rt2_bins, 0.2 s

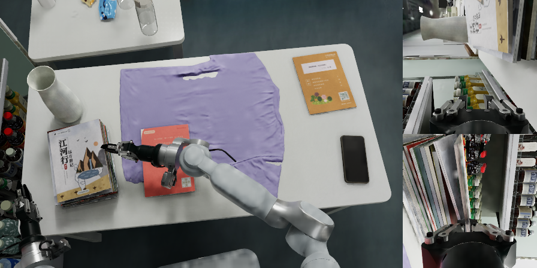R 570 223 107, 38 91 -15, 6 13 99, 8. L 499 463 108, 96 21 -18, -18 -4 -98, 30. Camera 185 -4 1133, 33 -7 -94, -20 -98 0

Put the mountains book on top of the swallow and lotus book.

0 128 130 131 109 136 128 181 128 128 128 128 128 128 168
